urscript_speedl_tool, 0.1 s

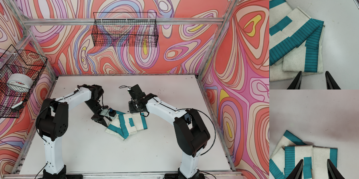R 0 782 501, -21 87 44, 97 12 23, 41. L -159 816 419, 48 81 -34, -42 -13 -90, 41. Camera 887, 0 77 63, 100 0 0

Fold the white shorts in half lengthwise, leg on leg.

speedl(in_tool([0.000, 0.000, 0.000, 0.00, 0.00, 0.00]), a=5) # right
rq_move(145) # right
speedl(in_tool([0.002, 0.004, 0.016, -0.02, -0.01, 0.05]), a=5) # left
rq_move(144) # left
